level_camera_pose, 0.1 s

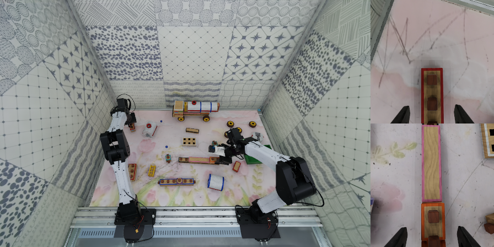R 188 816 400, -52 85 10, 8 -8 99, 55. L -390 823 683, -16 87 47, 95 -1 33, 50. Camera 894, 0 78 63, 100 0 0
R547704350448585510508492599055 L403706421484587547595499533050

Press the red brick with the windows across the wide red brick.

L402706422483586548594500533050
